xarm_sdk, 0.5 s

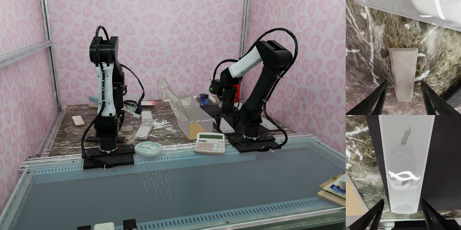R 135 -242 25, 1 1 -100, -6 -100 -1, 74. L 266 254 21, 0 1 -100, -100 10 0, 65. Camera -1050 275 520, 92 -20 -32, -21 -98 0
right.set_servo_cartesian([135.1, -242.2, 24.7, -179.5, -0.4, -3.4])
right.set_gripper_position(689)
left.set_servo_cartesian([266.0, 253.6, 21.2, -180.0, 0.3, -95.6])
left.set_gripper_position(609)

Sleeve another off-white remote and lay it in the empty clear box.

right.set_servo_cartesian([135.3, -241.9, 23.4, -179.8, 0.0, -3.9])
right.set_gripper_position(690)
left.set_servo_cartesian([264.7, 252.0, 16.6, -180.9, 0.0, -95.3])
left.set_gripper_position(618)
